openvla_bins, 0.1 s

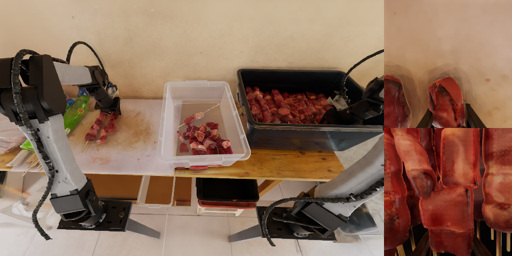R 551 -8 618, 5 33 94, 99 11 -9, 42. L -382 -74 755, 0 46 89, 100 -3 1, 34. Camera 562, -1 -63 -78

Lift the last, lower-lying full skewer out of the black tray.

127 129 125 125 127 129 0 128 127 124 126 128 128 137
